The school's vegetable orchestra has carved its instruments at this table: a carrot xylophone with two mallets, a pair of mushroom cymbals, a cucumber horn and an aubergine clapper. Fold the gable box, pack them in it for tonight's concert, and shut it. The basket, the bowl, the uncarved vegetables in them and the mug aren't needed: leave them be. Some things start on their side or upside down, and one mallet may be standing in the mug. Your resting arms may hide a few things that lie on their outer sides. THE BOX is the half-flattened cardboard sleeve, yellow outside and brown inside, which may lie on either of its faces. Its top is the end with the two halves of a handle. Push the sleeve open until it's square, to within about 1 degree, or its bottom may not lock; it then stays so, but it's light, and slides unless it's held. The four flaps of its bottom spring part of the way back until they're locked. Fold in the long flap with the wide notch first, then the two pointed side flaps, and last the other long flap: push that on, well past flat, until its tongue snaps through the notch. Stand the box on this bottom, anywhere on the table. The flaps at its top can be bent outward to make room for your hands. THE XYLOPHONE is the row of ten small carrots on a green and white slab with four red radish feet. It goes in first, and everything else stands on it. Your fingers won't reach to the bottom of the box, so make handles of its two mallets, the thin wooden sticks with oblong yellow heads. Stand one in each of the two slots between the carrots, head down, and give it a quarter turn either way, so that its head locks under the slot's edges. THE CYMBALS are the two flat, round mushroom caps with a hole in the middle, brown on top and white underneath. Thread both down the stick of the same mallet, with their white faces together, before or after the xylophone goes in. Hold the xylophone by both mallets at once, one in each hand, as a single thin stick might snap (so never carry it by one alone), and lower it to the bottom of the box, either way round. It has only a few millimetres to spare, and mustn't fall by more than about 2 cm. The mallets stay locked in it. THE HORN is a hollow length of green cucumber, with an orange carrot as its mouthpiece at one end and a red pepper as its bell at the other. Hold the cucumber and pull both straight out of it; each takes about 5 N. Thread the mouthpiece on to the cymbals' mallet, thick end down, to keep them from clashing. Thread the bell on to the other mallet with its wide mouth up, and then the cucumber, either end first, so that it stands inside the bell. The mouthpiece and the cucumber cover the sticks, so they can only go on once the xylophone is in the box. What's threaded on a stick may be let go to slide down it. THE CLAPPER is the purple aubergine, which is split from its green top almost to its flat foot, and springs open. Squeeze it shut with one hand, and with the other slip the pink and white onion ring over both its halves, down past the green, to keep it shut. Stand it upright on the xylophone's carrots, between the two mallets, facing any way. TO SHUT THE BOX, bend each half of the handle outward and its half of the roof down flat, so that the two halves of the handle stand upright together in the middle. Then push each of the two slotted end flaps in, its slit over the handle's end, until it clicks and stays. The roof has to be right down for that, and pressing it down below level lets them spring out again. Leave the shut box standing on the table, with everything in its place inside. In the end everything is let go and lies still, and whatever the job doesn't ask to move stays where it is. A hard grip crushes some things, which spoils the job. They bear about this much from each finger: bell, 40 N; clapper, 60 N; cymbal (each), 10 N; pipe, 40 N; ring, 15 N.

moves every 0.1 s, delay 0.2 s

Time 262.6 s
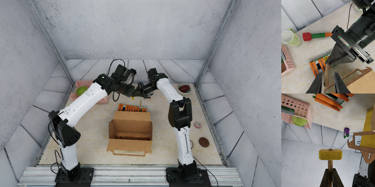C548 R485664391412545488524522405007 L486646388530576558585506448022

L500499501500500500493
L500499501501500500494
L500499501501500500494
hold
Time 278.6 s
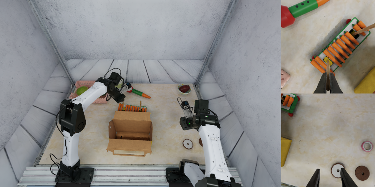C548 R565673348488587548597500524035 L470684397532591525562500421006

hold
L500499500501499500514
L500498501501499500507
L500498500
L499497499
L499497498
L499497498
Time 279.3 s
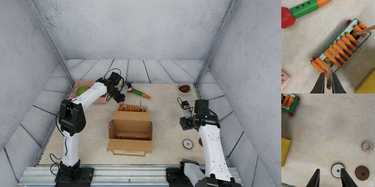C548 R565673348488587548597500524035 L471684398533591526562500421013

L499497498
L499498498
L500499497499501500500
L500499497499501500486
L500499497499501500486
L500499498499501500494
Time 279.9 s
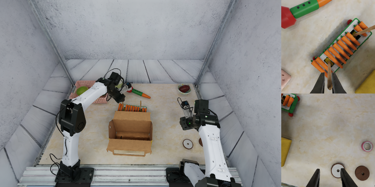C548 R565673348488587548597500524035 L470684397532591526562500421006

L500499498499500500494
L500499498499500500494
L501499498499490500494
L502499497499479500494
L501499498499470500494
L501500499500465500494
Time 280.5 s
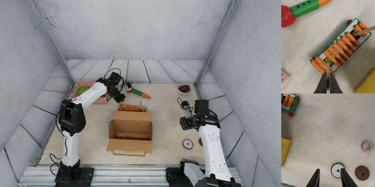C548 R565673348488587548597500524035 L470684397531591527567499426006

L499500501500462499494
L498500503501460498494
L498499504501459498494
L498500504501459498494
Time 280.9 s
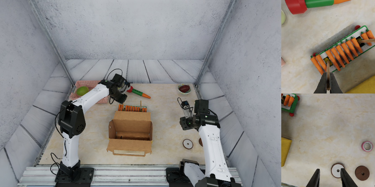C548 R565673348488587548597500524035 L470684396519592534587500451006

L499500503501459499494
L499499504501459499494
L499501507502458499494
L498505508502458500494
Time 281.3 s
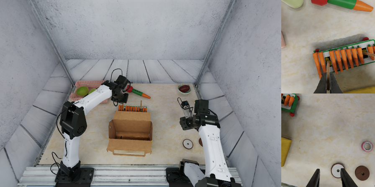C548 R565673348488587548597500524035 L470683395506592538599499486006

L498506507502469500494
L497505506502479501494
L497504505502488501494
L498504506503493502494
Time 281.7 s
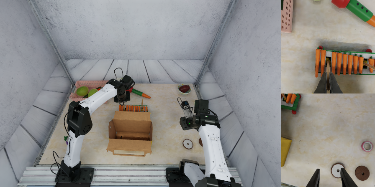C548 R565673348488587548597500524035 L470683395495593538599498516006

L500504507503495502494
L500504508503497502494
L501504507503498502494
L501502506
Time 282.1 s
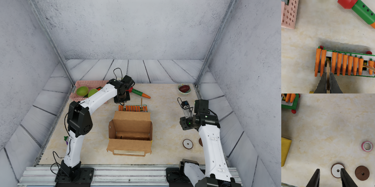C548 R565673348488587548597500524035 L469683395493592538598499522006

L502500504
L502500503
L502500502
L502500501
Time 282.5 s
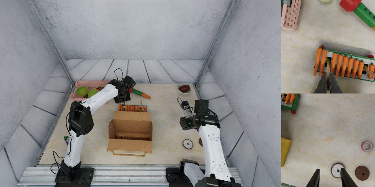C548 R565673348488587548597500524035 L469684396491591539597500523006

hold
hold
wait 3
L501501499499492499494
L500502499499483499494
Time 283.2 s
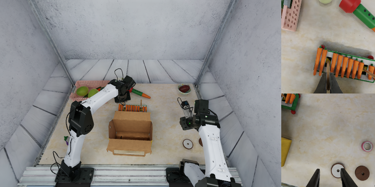C548 R565673348488587548597500524035 L469684397491591540597500523006

L499503497499475499494
L495504493498470500494
L491503491497468501494
L489504490497467501494
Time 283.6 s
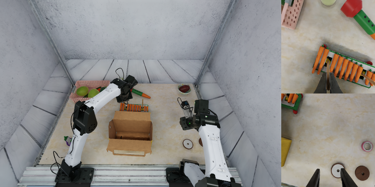C548 R565673348488587548597500524035 L472684399486591539592497539006

L487504489496474502494
L486504487496483502494
L487504486495490502494
L489504487495494502494
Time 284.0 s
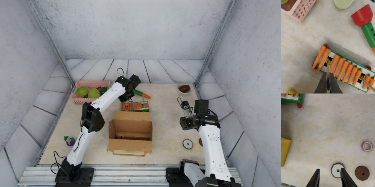C548 R565673348488587548597500524035 L472684399478591536580495559006

L490504487495495502494
L491504488495496502494
L492504488495497502494
L492504488494499502494
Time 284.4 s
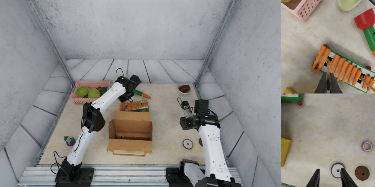C548 R565673348488587548597500524035 L471684399477590536578495563006

L493504489494500502494
L494504490494501502494
L496504490494501502494
L497504490495501502494
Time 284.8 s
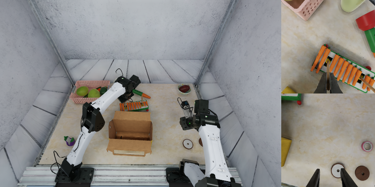C548 R565673348488587548597500524035 L471684399476590536576495564006

L497504492495501502494
L497503494496501502494
L498503497497501501494
L500503498
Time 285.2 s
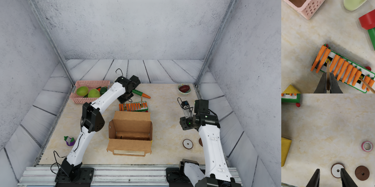C548 R565673348488587548597500524035 L470684397475591533576497565006

L501503500
L501502501
L501502501
L501502502
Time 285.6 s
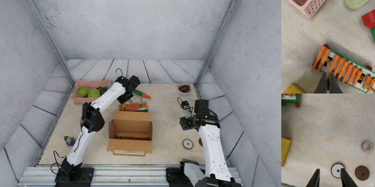C548 R565673348488587548597500524035 L469684396475591532576499565006

L502502504
L503502506
L503502506
L502502506
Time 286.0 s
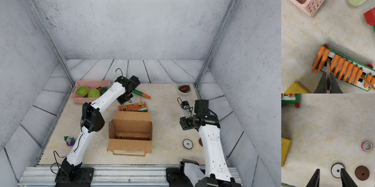C548 R565673348488587548597500524035 L469684395475592530577500564006

L502502505
L502502505
R488500510501497500500 L502502505503500500529
R476500519502495500500 L502502505503500500529
R468500528503494500500 L502501505503499499520
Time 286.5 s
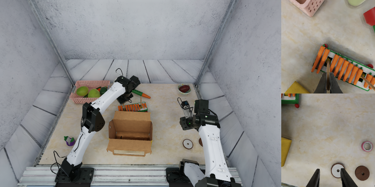C548 R564673348488587548597500525035 L469684395475592529577501563014

R481497523504498499500 L503494508505499498500
R483493527506500499500 L503490507505499498500
R480490531507499499500 L502490504504499499500
R472490536507497500500 L501491503503499499500
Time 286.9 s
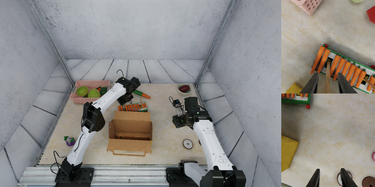C548 R554676353483588545594502533035 L469687395474592529577502563034

R470491538507497500500 L499494502
R470490539508497500500 L498496501
R470490539508497500500 L499497501
R469489539509497501500 L499497500
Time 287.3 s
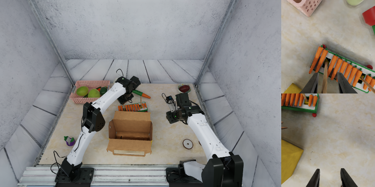C548 R544676362479587545592502540035 L470686396475592531577500563034

R468490539508497501500 L498499499
R468489538508497501500 L498501498
R467489539508497502500 L506496488499501501500
R467490539508496502500 L514490479
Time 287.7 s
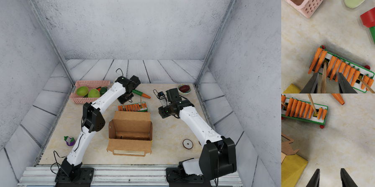C548 R532677372474585546588502547035 L470684397475591532577498564034

R467490538508496502500 L520485472499502500500
R466490538508495502505 L515477476500506498500
R465490537508495502505 L505472485500509497500
R465490537507495502500 L496468493500511496500
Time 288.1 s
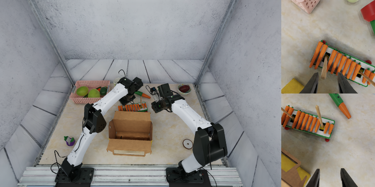C548 R522677381470583547585501552037 L476684390475592531579501561034

R465491536507495502500 L493470498501514494500
R467492533506495503500 L495479497500516494500
R470492528506495503500 L499487498500516494500
R474492524505495503500 L505489502502515493500
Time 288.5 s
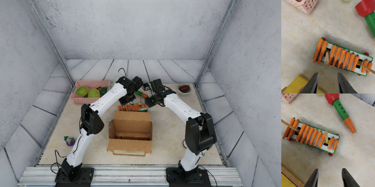C548 R512676392466581548582501557039 L472678388478592532584502554034

R480492518504496502500 L507490504502511493500
R487493512504497501500 L505490503503515493500
R492494507503498501500 L503488503504520492500
R494495505503498501500 L500487501505525492500
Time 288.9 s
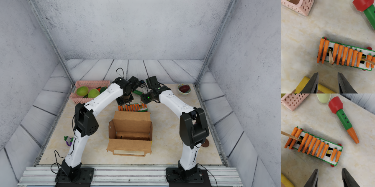C548 R506676397463579549581501559039 L472678388482592534590501544034

R494495505503498501500 L503483505508527490500
R495495505503498500500 L506483508510529490500
R495495505503499500500 L509484508511530491500
R495495505503499500500 L509485509512530493500
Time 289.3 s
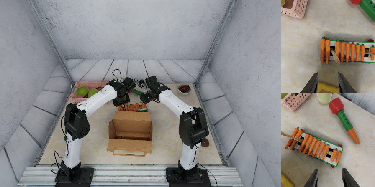C548 R506676397463579549581501559039 L468679386492593537597499525034

R496497504 L510485509513530493500
R499499503 L509484509514529494505
L508483509515529494505
L508481509517529495500
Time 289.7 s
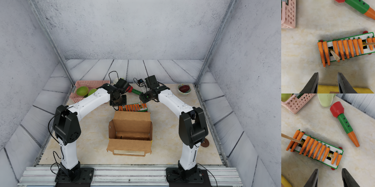C548 R504674398462578550580500560039 L466680386503590542600497500036

L508480509518529495500
L509479509519529496500
L510479509520529496500
L511479509516522496500
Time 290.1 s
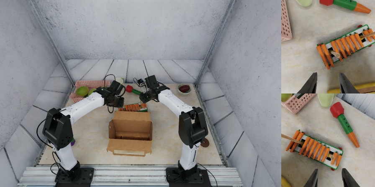C548 R504674398462578550580500560039 L464680386513586549597498476038

L512479509513515495500
L513479509510510494500
L511481506508507494500
L509483504507506494500
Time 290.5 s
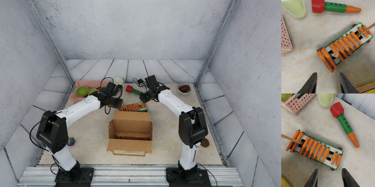C548 R504674398462578550580500560039 L464679387519582553593502463038

L509483503506505494500
L507485503505504495500
L505489503504503496500
L503495502502501498500
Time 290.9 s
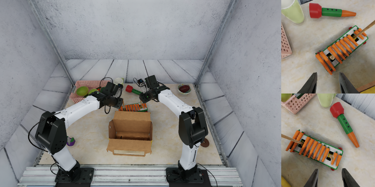C548 R504674398462578550580500560039 L466676388524579556591500459038

hold
hold
L500502499
L500502499
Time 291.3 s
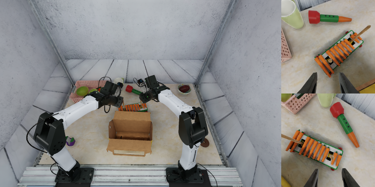C548 R504674398462578550580500560039 L467674389527578557591500458038

L500502499
L500502499
L500502499
L499502499
L499502500
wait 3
R499508506 L505509504
R499514510500501501500 L510514507499501500500
R499518513 L513519511
R499513510 L512518510
R498510509 L510514511
R497508507 L508508512
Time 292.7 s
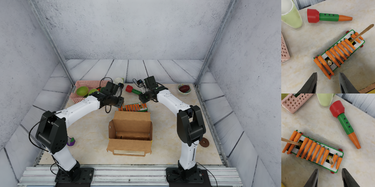C548 R503679400462578550580500560039 L468679390526579555591500458038

R496509507 L507508513
R495509506 L506509513
R495506505 L505507512
R496504505 L506506511
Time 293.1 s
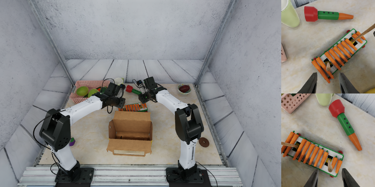C548 R503682402462578550580500560039 L469682391526579555590500457038

R496503505 L506505511
R496501504501500501494 L506504510501500499494
R497500503501500501494 L505502509501500499494
R497499501501500501488 L504500508502500499488
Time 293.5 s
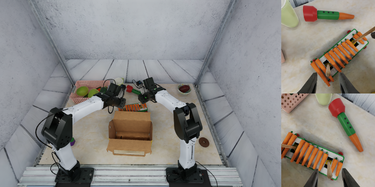C548 R502684403462578550580500560037 L470683392526579555590500457036

R498499501501500501488 L504499508502500499488
R498499501500500500493 L504500507501500499493
R498500500 L503500506
L502500504
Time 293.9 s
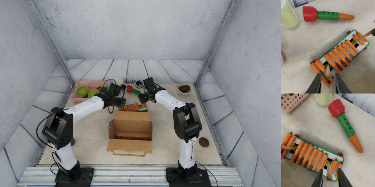C548 R502683404462578550580500560023 L471684393527579556590500457022

R499502498 L501499502
R499502498
R500502498499500500494 L500500501500500500494
R500502499499501500494 L500500500500500500494
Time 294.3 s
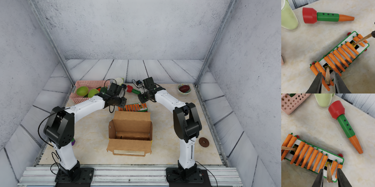C548 R501683404462577551580500560023 L471684394527578556590500457022

R500502499499501500489 L500500500500500500489
R500501499499501500490 L500500500500500500491
R501501499500500500493 L500501500500500500493
R501501499500500500495 L500500500500500500495
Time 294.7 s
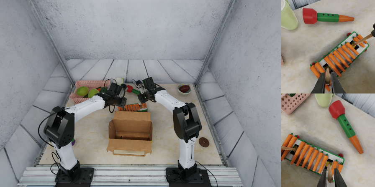C548 R501683404462577551580500560008 L471683395527578556590500457008

R501501499500500500495 L500501500500500500495
R501501499500500500495 L500501500500500500495
R501501499500500500504 L500500500500500500504
L501500499500495500500
L502500498500489500500
L502500499500484500500
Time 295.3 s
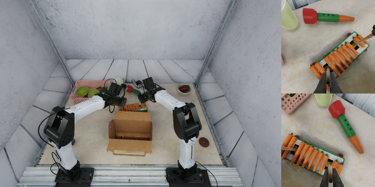C548 R501683404462577551580500560007 L471683395527578556591499458007

L501500499500481500500
L500500499500480500500
L499500499500479499500
L499500499500484499500
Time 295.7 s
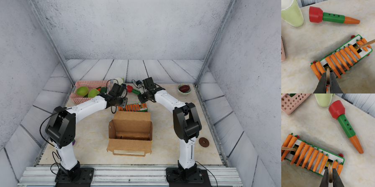C548 R501683404462577551580500560007 L471683395517578560596500472007

L500500499500490499500
L500500498500494499500
L501500498500497500500
L501500498
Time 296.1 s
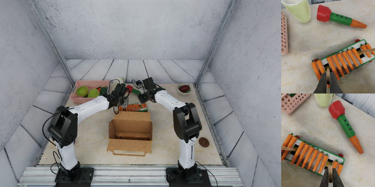C548 R501683404462577551580500560007 L471683395511578562599499484007

L502501498
L502500498
L502500498
L501500499
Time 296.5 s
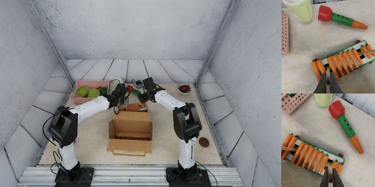C548 R501683404462577551580500560007 L471683395510578562599500485007

hold
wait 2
R500493499 L501492499
R500484499 L501484499
R501473497499501500500 L499474499
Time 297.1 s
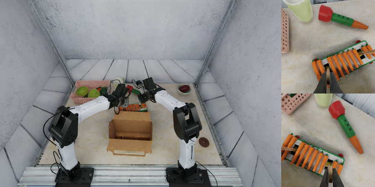C548 R501683404462577551580500560007 L471683395509578562599500486007

R502463496500502500500 L497464501501502499500
R502448493501506501500 L497450502502505499500
R504436489503509501500 L498439502503508499500
R505425485504512501500 L500429501504511498500
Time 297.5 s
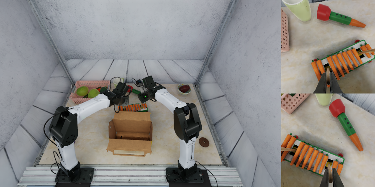C548 R502679402463580548581502559007 L472678393510581558599500483007

R506422483504514501500 L500425499505513498500
R506423480503515501500 L500426497505515498500
R506427478502515501500 L499429494504515499500
R507430476501515501500 L501432493502516499500
